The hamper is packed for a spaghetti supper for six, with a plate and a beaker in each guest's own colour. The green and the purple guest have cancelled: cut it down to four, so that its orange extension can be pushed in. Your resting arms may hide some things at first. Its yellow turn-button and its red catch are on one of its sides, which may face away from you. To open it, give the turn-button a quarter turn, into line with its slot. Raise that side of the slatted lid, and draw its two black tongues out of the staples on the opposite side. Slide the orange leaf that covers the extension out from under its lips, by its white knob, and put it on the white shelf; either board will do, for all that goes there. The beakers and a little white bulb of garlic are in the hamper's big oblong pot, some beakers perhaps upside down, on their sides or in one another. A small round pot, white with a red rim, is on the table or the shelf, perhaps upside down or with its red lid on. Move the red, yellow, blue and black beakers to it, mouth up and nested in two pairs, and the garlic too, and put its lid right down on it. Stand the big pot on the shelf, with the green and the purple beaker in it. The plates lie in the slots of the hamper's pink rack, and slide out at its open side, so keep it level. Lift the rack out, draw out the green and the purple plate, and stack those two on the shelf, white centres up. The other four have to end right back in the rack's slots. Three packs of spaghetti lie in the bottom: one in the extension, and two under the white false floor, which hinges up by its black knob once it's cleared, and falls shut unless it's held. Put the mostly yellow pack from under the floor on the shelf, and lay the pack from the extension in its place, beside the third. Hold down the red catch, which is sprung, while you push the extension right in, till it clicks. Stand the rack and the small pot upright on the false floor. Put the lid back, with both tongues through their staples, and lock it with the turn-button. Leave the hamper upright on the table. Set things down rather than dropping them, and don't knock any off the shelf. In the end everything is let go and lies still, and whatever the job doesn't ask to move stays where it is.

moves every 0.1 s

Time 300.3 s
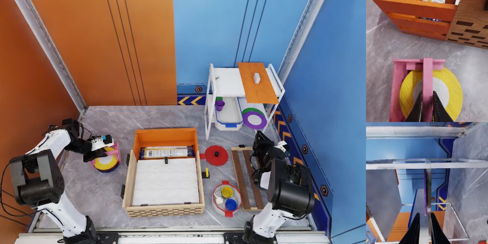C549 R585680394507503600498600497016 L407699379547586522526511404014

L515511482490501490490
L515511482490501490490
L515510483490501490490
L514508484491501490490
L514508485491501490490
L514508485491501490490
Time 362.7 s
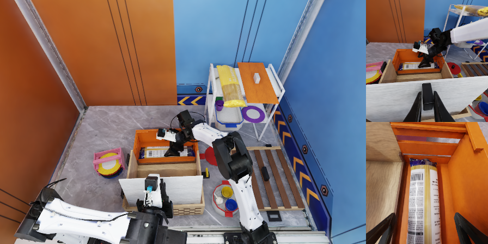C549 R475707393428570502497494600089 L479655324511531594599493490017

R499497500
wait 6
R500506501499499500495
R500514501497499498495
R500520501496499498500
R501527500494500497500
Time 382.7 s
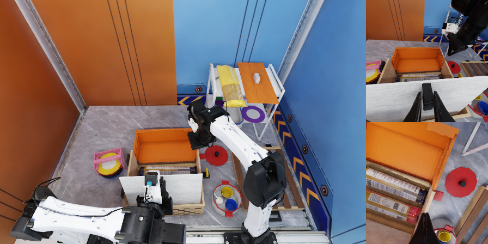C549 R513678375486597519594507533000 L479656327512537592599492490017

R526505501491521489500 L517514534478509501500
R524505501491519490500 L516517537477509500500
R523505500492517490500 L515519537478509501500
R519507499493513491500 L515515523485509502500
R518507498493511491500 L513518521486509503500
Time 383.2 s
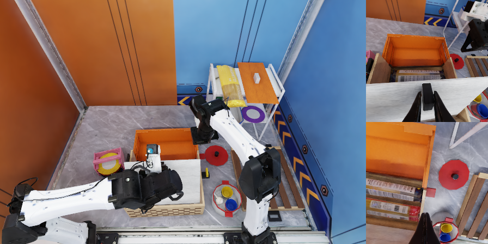C549 R517676376493599515598505517000 L479660343514560579599485493018

R518507498493511491500 L510521524485508504506
R517507499494510492500 L510519519487508505500
R515507503496508493500 L510524521485508505500
R513507507498507493500 L507526523484508506500
R511507507499506494500 L507523518486508506500
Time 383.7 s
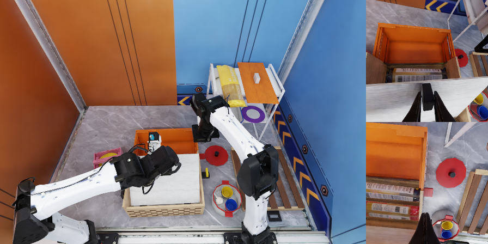C549 R518675378495599514599504511000 L478667354516573566598482496018

R511508504498505493500 L507527519485508506500
R511509501497504493500 L506529521485508505500
R511509501497504494500 L507525515487508505500
R511509500497504494500 L505529515486508506500
R511509499497504494500 L503531516484508506500
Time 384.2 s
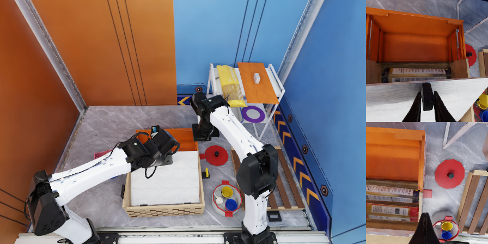C549 R519675379496599514600503509000 L478676363516584552598482500018

R510508499497503494500 L504526511487508506500
R507506499498502496500 L503529511486507505500
R504503499 L502528510486507505500
R502500500 L502532511485506504500
L502533511485506504500
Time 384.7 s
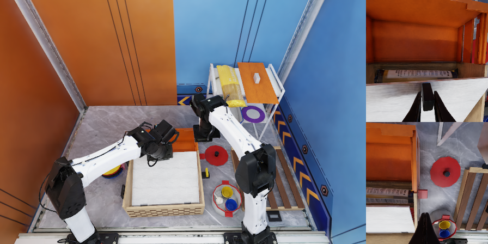C549 R521677379501599512600498506000 L478686369515592536598482503018

L502529509487506504500
L502526507488506504500
L502524505490506504500
L503521504492506503500
L502519504493506503500
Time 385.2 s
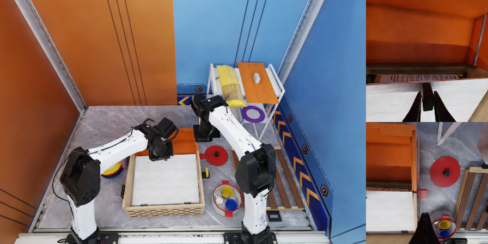C549 R521677379501599512600498506000 L478698373515597521598483507018

L502517503493506504500
L502512502496506504500
L502510502497506504500
L501508502498506504500
L501507502498506504500
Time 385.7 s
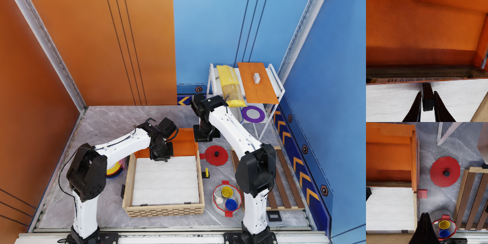C549 R521677379501599512600498506000 L478702374515598514598484508018

L501508502497506504500
L500508503498506504500
L500506503498506504500
L500505504499506504500
L499505505499505504500
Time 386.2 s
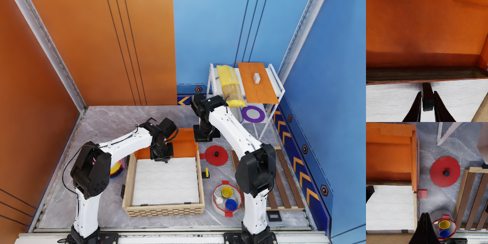C549 R521677379501599512600498506000 L478705374515598510598484509018

L499503504500505504500
L499501504501506504500
L499500504502506504500
L499500504502506504500
L499500504502505504500
L499500504502505504500
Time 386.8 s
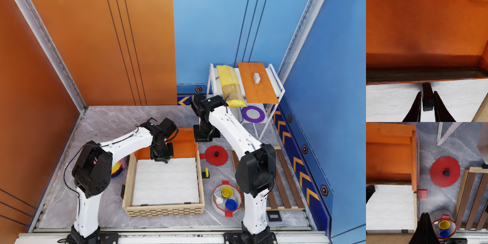C549 R521677379501599512600498506000 L478706375515599508598485508018

L499499504502505504500
L499499504503504503500
L499498504503502503500
L500498504503501502500
L500498504503500502500
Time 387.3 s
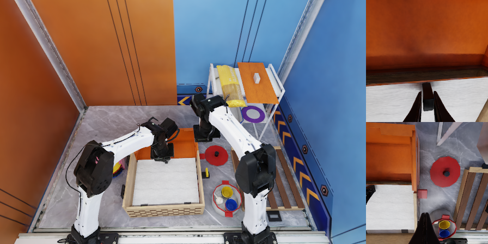C549 R521677379501599512600498506000 L478706374512599508599487504016

L500499504
L500499504
L500499504
L500499504
L500499503501499499521
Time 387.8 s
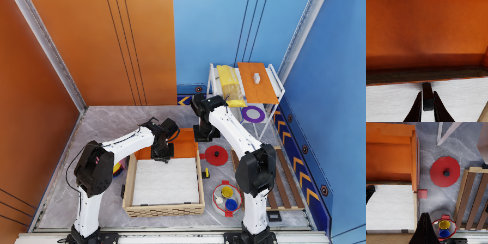C549 R521677379501599512600498506000 L478706375512599509599488503020

L501499503501499499521
L500499503501499499512
L499500502
L498501501
L498501501
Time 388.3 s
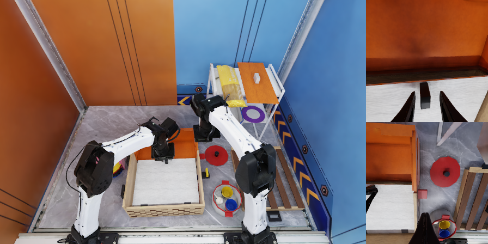C549 R521677379501599512600498506000 L478706375513599510599487503036

L498491500502500499500
L498481500504500497500
L498471500506500496500
L498461500508500494500
L502454504511505491492
L505454509514510490492
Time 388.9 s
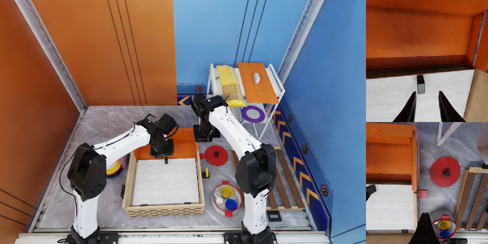C549 R521677379501599512600498506000 L479698376518597515598482502033

L505466511513515491500
L503477513512518492500
L500485514511518494500
L499488513510519495500
L499486513511519495500
